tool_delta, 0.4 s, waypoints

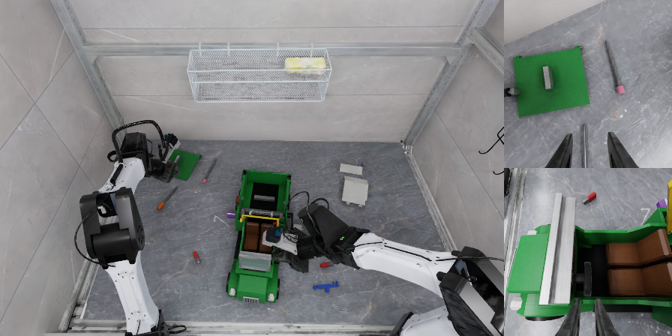R 64 789 328, -71 70 10, 13 -1 99, 16. L -274 784 633, 30 78 55, 87 0 -49, 36. Camera 899, 0 78 63, 100 0 0

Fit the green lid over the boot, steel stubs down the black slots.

R490506467499497504499 L526447545509507490499
